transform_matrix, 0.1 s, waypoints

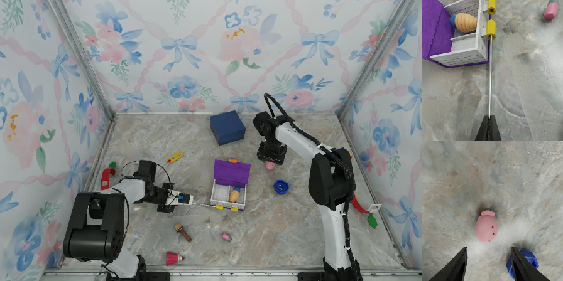R 423 -167 57, 9 -16 -98, -38 -92 12, 50. L 258 170 40, 11 -73 -68, -94 15 -31, 3. Camera -119 70 881, 62 0 -78, 0 -100 0
right matrix: 0.922 -0.378 0.088 0.423 -0.361 -0.918 -0.163 -0.167 0.142 0.118 -0.983 0.057; gripper: 0.050
left matrix: -0.326 -0.939 0.110 0.258 -0.670 0.148 -0.727 0.170 0.666 -0.311 -0.678 0.040; gripper: 0.003

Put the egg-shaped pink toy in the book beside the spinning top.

right matrix: 0.919 -0.378 0.114 0.429 -0.359 -0.921 -0.154 -0.168 0.163 0.100 -0.981 0.061; gripper: 0.051
left matrix: -0.324 -0.940 0.108 0.258 -0.667 0.146 -0.730 0.170 0.671 -0.309 -0.674 0.039; gripper: 0.000
